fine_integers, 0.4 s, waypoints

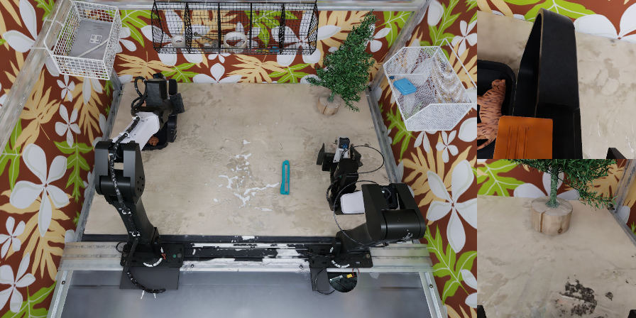R 355 -325 112, 96 -18 -22, -16 -98 10, 91. L 528 275 154, 77 -2 -64, 10 -98 15, 60. Camera -170 25 980, 48 0 -88, 0 -100 0
35530,-32511,11167,23218,-877,18373,9080,52754,27534,15356,27554,2362,12798,5962

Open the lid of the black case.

35534,-32515,11181,23213,-881,18377,9080,53013,27226,15942,27399,2236,13082,5830
